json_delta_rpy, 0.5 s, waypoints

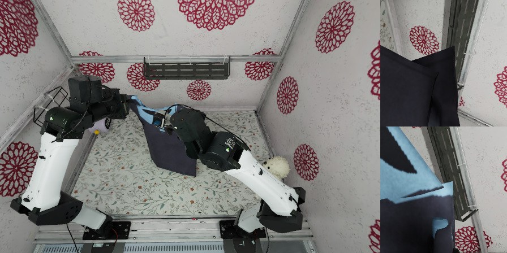R 275 -63 478, 96 13 -25, 27 -27 92, 12. L 354 153 477, 86 -32 -40, 45 8 89, 11. Camera -130 -67 875, 65 -1 -76, -1 -100 0

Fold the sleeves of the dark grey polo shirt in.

{"right": {"position": {"x": 1.5, "y": -3.9, "z": 11.5}, "rotation": {"roll": 2.0, "pitch": -1.0, "yaw": 0.1}, "grip": 0.00}, "left": {"position": {"x": 1.5, "y": -0.8, "z": 16.3}, "rotation": {"roll": -1.3, "pitch": -2.8, "yaw": 0.3}, "grip": 0.00}}
